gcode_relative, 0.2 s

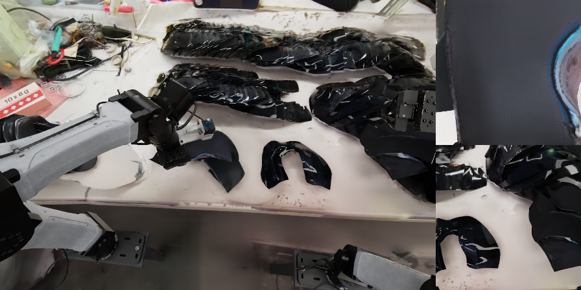R 276 -337 315, 51 1 -86, 1 -100 -1, 95. L 247 138 98, 15 -14 -98, -90 -44 -8, 67. Camera -22 13 703, 45 3 -89, 11 -99 2

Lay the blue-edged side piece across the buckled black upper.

T2 G91 G1 X-6.0 Y-22.0 Z0.1 A0.4 B-0.9 C-0.8 S62.0
